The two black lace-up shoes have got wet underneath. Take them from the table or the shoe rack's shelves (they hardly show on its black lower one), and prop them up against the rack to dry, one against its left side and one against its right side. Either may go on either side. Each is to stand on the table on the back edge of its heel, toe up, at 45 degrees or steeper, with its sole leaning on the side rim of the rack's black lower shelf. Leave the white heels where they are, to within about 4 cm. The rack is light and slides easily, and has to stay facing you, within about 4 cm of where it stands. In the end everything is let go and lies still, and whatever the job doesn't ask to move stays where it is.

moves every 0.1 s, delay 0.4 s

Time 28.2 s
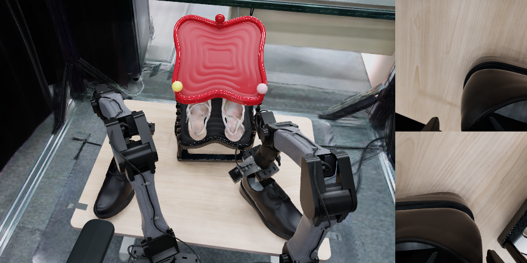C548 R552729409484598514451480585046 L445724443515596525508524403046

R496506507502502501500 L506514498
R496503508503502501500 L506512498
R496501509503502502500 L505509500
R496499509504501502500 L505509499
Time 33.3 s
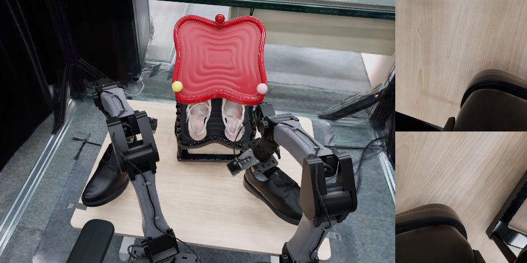C548 R550722410483597516452478585018 L448719442516596522507521403015

R529497509496516500490 L490499496495484500490
R541495512494522499490 L486498494493477501490
R546494510492526499490 L482498491491473502490
R544496507491527500490 L481501486489471502490
R542498504490527500490 L481503482487471501490
R541500504490527501490 L481505480487471500490
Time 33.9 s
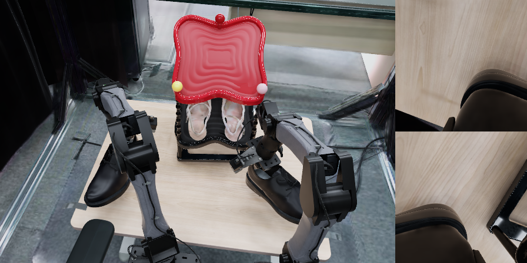C548 R554721413484597517459478588018 L447718443515596523514521403015

R541501504490527501490 L482506480487472499490
R539501503491526501490 L483509479486473499490
R538502502491526501490 L484511478486473498490
R535503500490526501490 L485512478486474497490
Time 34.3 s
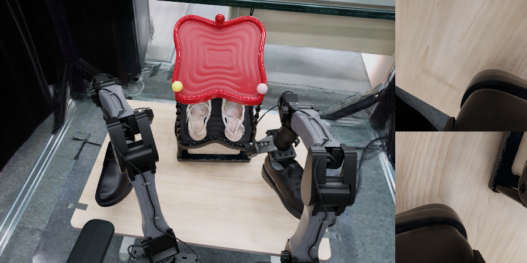C548 R568718418489598516483482597018 L442715443507597523536519409015

R534504499490527501490 L485512477486474496490
R532504498490527502490 L485512477486474496490
R531504496490528502490 L487512476486474496490
R530504495490528503490 L488512475486474495490
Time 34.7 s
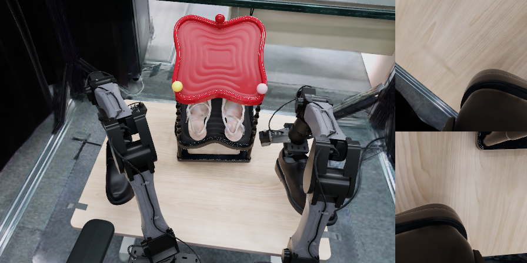C548 R581718423493599514507486599018 L437714441502598520557515419015

R528504494490528503490 L489512475486474494490
R524505491490529504490 L490512475487474493490
R521505489489529504490 L491513474487474493490
R517505485489528505490 L492513474487474492490
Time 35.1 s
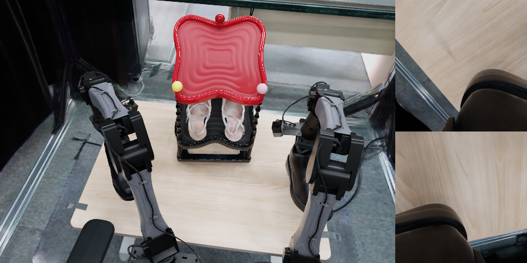C548 R591718426496599512531490594018 L432714439500599516575511434015

R515504483489528505490 L493513474487474492490
R513505480489528506490 L493512475488474491490
R511504479489529507490 L494512474488475491490
R509504478490529507490 L495512475488475490490
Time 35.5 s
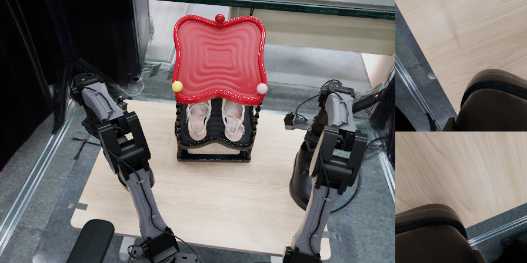C548 R600718427498600509554494584018 L427714435500599512588506453015

R508504477490529508490 L496512476489475489490
R506504477490528509490 L498512477489475489490
R505504478490528509490 L499512477490475488490
R504504479491528510490 L501512479491475487490
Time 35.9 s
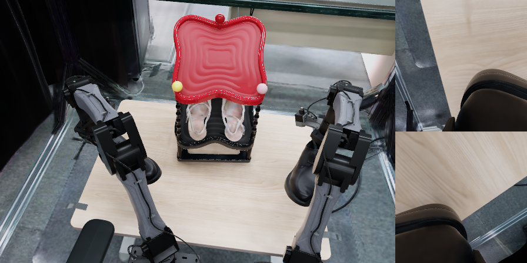C548 R605718426498600505574499568018 L422714431501600509597501475015

R501504479491528511490 L501512480492475486490
R500504479492528512490 L503512482493474485490
R498503480493528514490 L504512485494474484490
R497503481494528515490 L506511487495475483490
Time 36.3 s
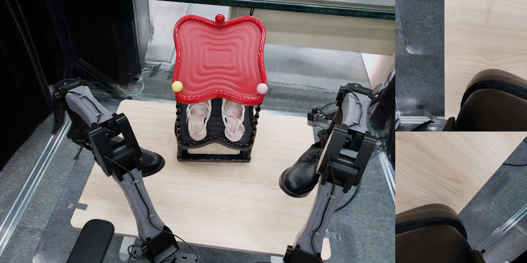C548 R609718422496600501588503547018 L417714427503600506600497498015

R495503483494528516490 L507511490496475482490
R494503485495528517490 L508511492497475482490
R493503487496528517490 L510511495498475481490
R492503489497528518490 L512510499499475480490
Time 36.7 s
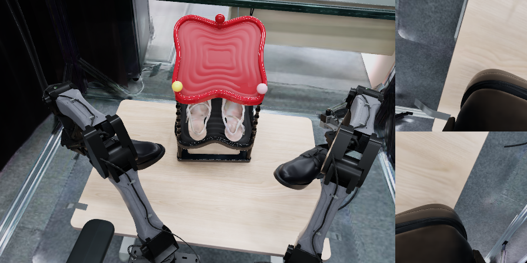C548 R614718419493600499597507524018 L413715423506600506597493522015

R492502491498528519490 L514510503500474479490
R491502493498528520490 L517509510501474478490
R490502496499528521490 L520509515501474477490
R489501499500528522490 L527508526502476476490
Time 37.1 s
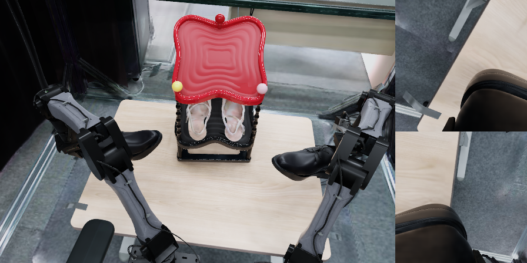C548 R617718416487599499599513499018 L410716421511599508589486543015

R487500503501528523490 L534507533502478474490
R486499509502528524490 L545508540502484474490
R485498514503528525490 L555509545502490474490
R479497523504528526490 L563511544501496475490
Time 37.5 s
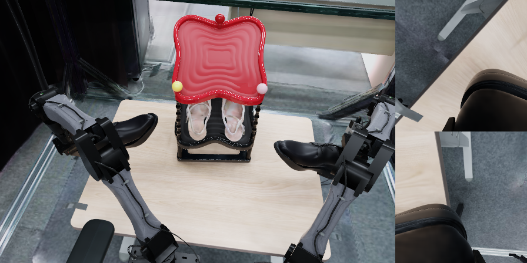C548 R620719415480598502596520478018 L410717422517598513577478560015

R474497530504527528490 L564512541501500476490
R464497541504524529490 L561512531500502478490
R457498550503520529490 L557511524500503479490
R446499553503513527490 L552510518499504481490
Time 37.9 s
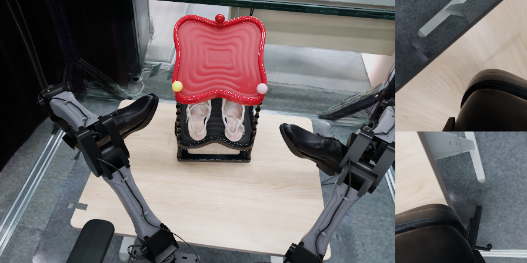C548 R621720418470595510583531454018 L417720434528594520563467570015

R436500553503507525490 L549511514499504481490
R432499544502503524490 L545513509498504482490
R436499537502501522490 L542513506497504483490
R443498528503500520490 L533511503497502484490
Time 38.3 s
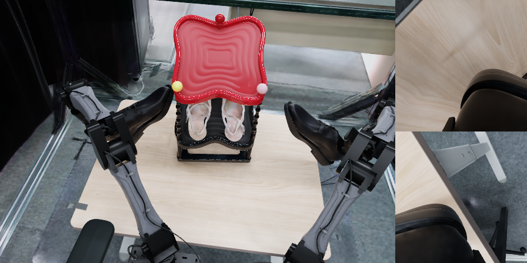C548 R618722429461590518568542439018 L432722444538591518563460567015

R448498521503500518490 L526511500497500485490
R453497516503499517490 L520510498497499486490
R455499514502499516490 L518508497497498486490
R465498511502500515490 L517507498498498487490
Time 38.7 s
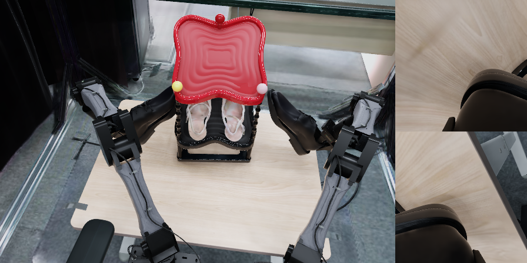C548 R601725442451586516564548440018 L441724448543589515565457562015

R474498509502502515490 L517507498498498487490
R481498507503503514490 L516506499498499488490
R484498506503503514490 L512503500499499491490
R484497506503503513490 L509499500500499493490
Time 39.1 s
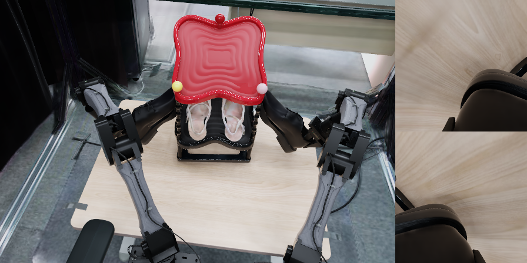C548 R591726444447584513565549442018 L443725448545588514565457562015

R485495507503503513490 L507496500500499495490
R486495507503503512490 L504495499500500497490
R488494506503503511490 L502497499
R490495505503502509490 L500498499
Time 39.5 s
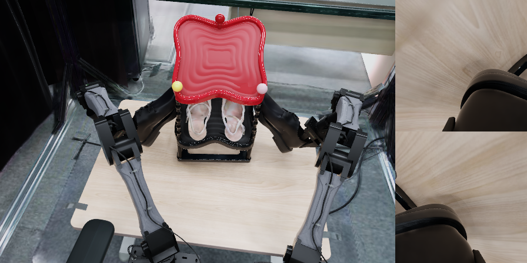C548 R589727445446583512565550443018 L446728448551585513561453564015

R492495504503501507490
R495495504502501505490 L499499501
R497496503502500503490 L499499502
R499498501 L498499501
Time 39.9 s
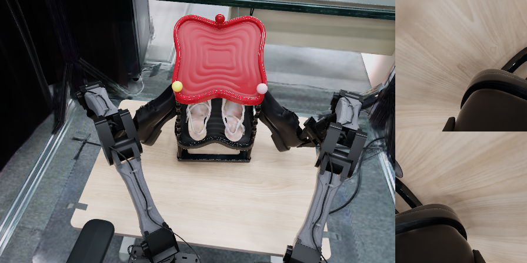C548 R587726445441580513561554442018 L448727448555583513559451564015

L498499501
L498499501
L499499501
L498500501
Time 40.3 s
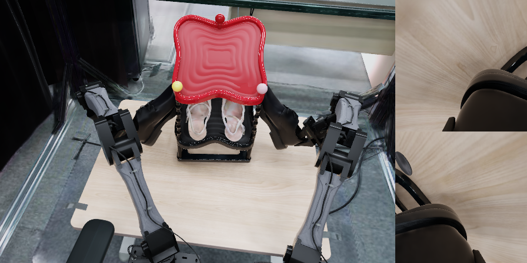C548 R585725446437576515557558442018 L448727448555582513558451565015

hold
hold
hold
hold
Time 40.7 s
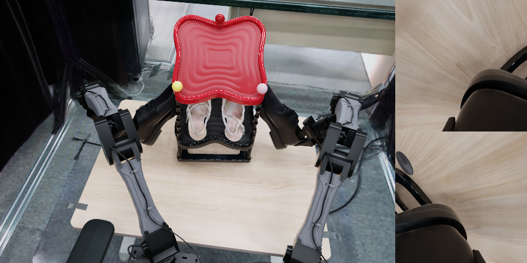C548 R585725446437576515557559442018 L448727448555583513559451564015

hold
R498506502500501498490 L504508502500499500490
R495511504 L507513504501497500490
R493515505501502498490 L508517505501496500490
R492514506501502497490 L508515508502495501490
R492509507502502497490 L506506513505495502490
R492503508503501496490 L504501513506496502490
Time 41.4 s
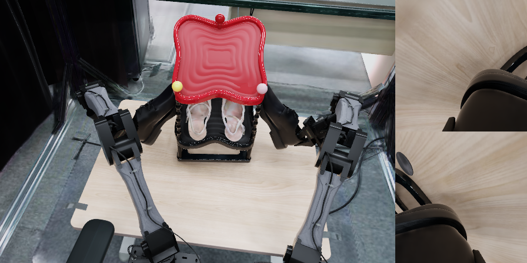C548 R585726447437576515557559442018 L448727448555583513559451564015

R493500506504500496490 L502499511506496502490
R492502505503500496490 L503501511506497503490
R492504506503500497490 L504504511507498503490
R491506506503499497490 L504505511506498502490
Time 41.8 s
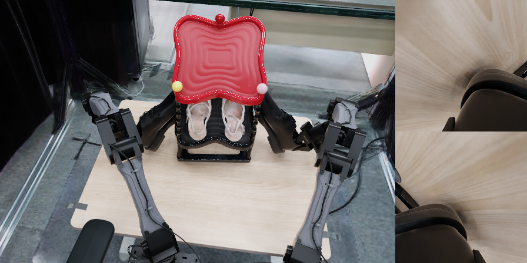C548 R584732447437576515555558440018 L450734447556582511556452567015

R492506506502499497490 L504505511506499502490
R492505505502499497490 L504505511505499502490
R492505505502499497490 L504505511505499502490
R492505505502499497490 L504505511505499502490
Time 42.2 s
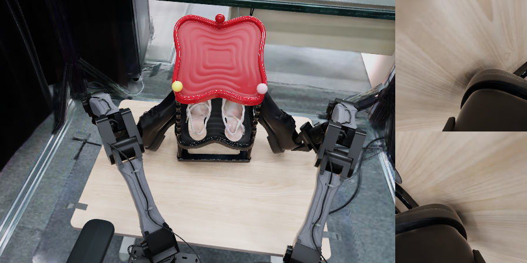C548 R584732447437576517555558440018 L451734447556582512555452568015

R492505505502499497490 L504505511505499502490
R492505505502499496490 L503505512505499502490
R493505505502498496490 L503505512505499502490
R493505505501498497490 L503504511504500502490
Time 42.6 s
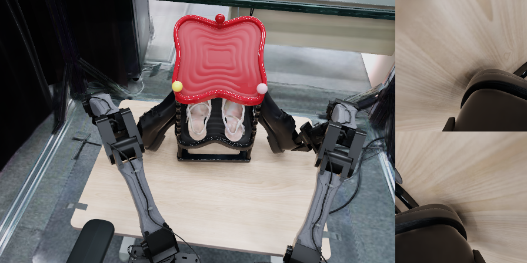C548 R584732447437576517554559440018 L451734447555582513555452568015

R495505504501498497490 L503504510504500502490
R498505502 L503504510504500502490
R499505501 L503504510504500501490
R500504500 L503504511504500502490
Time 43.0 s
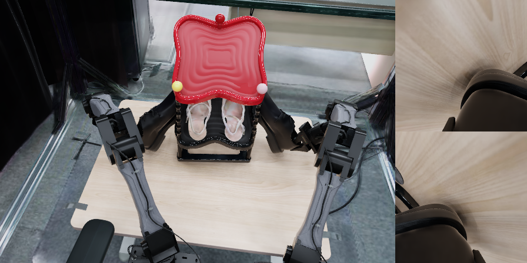C548 R583732447438576519554559440018 L451734447555582514555452568015

R500505500 L503504510504500502490
R500505500 L503504510504500501490
R500505500 L503504510504500501490
R500505500 L503504511504500501490
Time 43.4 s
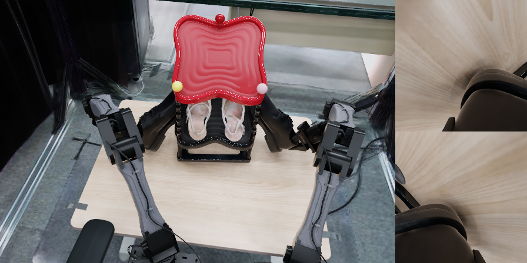C548 R582732448438576519555559441018 L451734447555582514555452568015

R500504500 L503504511504500501490
R500505500 L503504511504500502490
R500504500 L503504510504500502490
R500504500 L503504510504500501490
R500502500500500499527 L501502505502500501530
R500500500500500500527 L500500500500500500530
R500500499500500500521 L499500500500500501522
R506499495 L493503496498499503500
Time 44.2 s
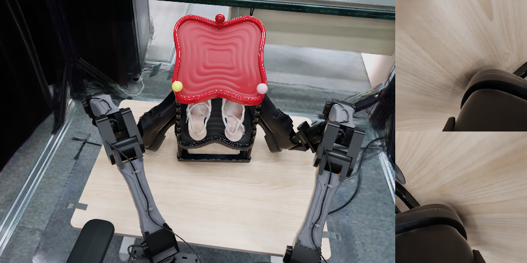C548 R582732448438576519555559441018 L451734447555582514555451568015

R511499493497502499500 L489504495498499504500
R511499493497502499500 L488505494497499505500
R516492489497503499500 L483497489495498505500
R521485486498503499500 L478490484494496505500
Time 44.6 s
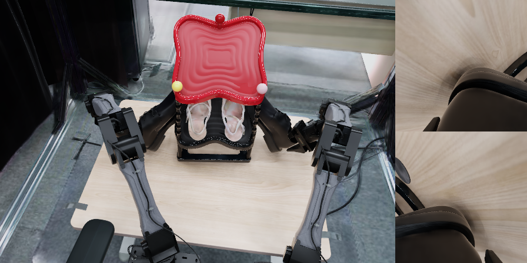C548 R579732450437575520556561444043 L454733449558580517553447566043

R526475480498504499500 L473477481494495503500
R530464474498504499500 L467465480495493501500
R535451471501505497500 L461454479504492502500
R538443470504506496500 L461451475512492503500
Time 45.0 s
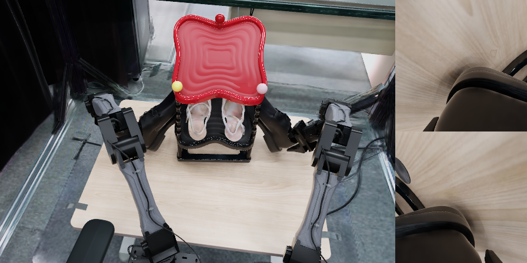C548 R580732449437575520556561444043 L454733449559579517552447567043

R541439473508509493500 L468446464517492504500
R543438475511512491500 L473442458520491505500
R531446471512514490500 L479447454519490507500
R520454470513516489500 L481453455518490509500
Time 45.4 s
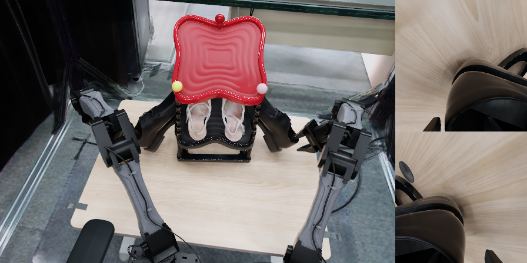C548 R588725446439575525552562441043 L445724445558578522546446570044

R506467473513516490500 L486473470513494508500
R500475480514515489500 L488488487508498507500
R506485492511512491500 L490500499504501506500
R507491495507509493500 L492505501502501506500
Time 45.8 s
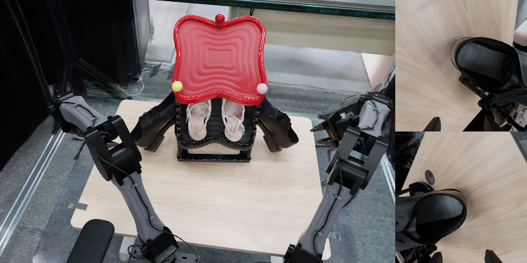C548 R598707438448575541550566443043 L439707430554573542536435567044

R507496497505507493500 L492506500501501506500
R502500491502506495500 L492506500501501506500
R502497489502505494500 L492504499501501505500
R504494492503504494500 L494503498500501504500
